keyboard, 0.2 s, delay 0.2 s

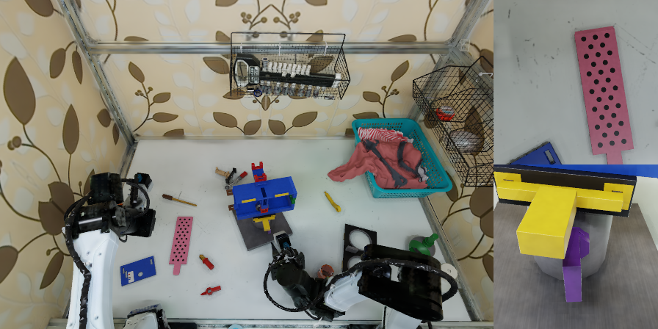R 78 834 361, -29 32 90, 95 -3 32, 19. L -275 678 363, 8 88 46, 99 -1 -16, 26. Camera 893, -1 78 63, 100 2 0

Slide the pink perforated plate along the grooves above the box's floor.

L> x1
